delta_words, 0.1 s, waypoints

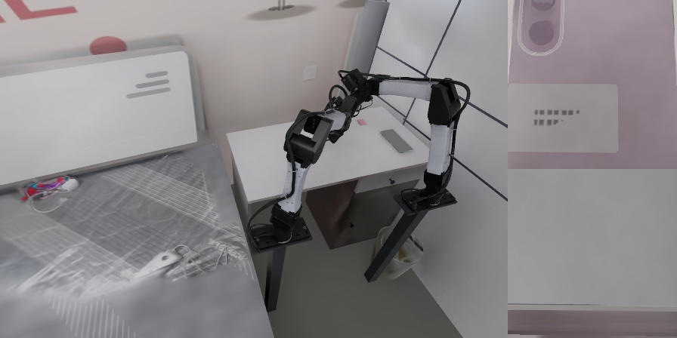R 335 717 1021, -54 82 20, 70 57 -43, 79. L 292 708 940, -9 66 75, 70 58 -42, 79. Camera 1061, 0 71 70, 100 0 0

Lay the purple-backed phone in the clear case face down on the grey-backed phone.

R right 1 down 1 near 1 tipaway 0 close 41 L left 1 down 2 ccw 1 close 41
